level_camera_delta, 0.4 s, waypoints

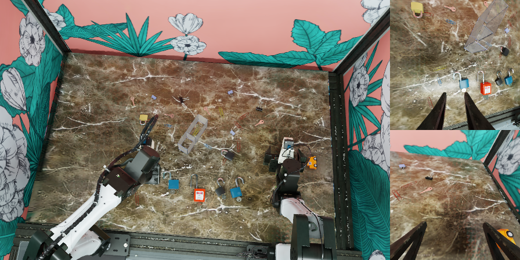R 332 1165 289, 19 52 83, 98 -11 -16, 97. L -136 1099 204, 25 92 32, 97 -22 -10, 31. Camera 1226, 0 95 30, 100 0 0

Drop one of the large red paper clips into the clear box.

R500500500 L436584429473477512501
